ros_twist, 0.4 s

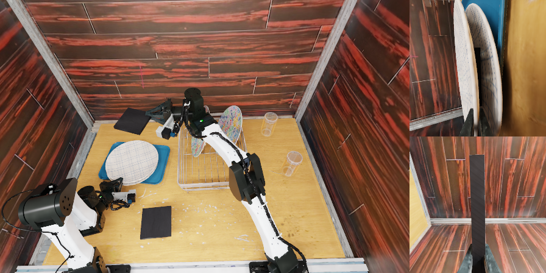R 476 141 328, -1 100 1, -1 -1 100, 12. L 357 312 46, 91 -26 -33, -31 8 -95, 6. Camera -110 -69 898, 64 0 -77, -2 -100 -2

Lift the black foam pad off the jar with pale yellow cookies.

right_twist: {linear: {x: -0.002, y: -0.002, z: 0.002}, angular: {x: 0.00, y: 0.00, z: 0.00}}
right_gripper: {position: 0.000}
left_twist: {linear: {x: -0.001, y: -0.005, z: 0.003}, angular: {x: -0.02, y: -0.01, z: -0.01}}
left_gripper: {position: 0.000}
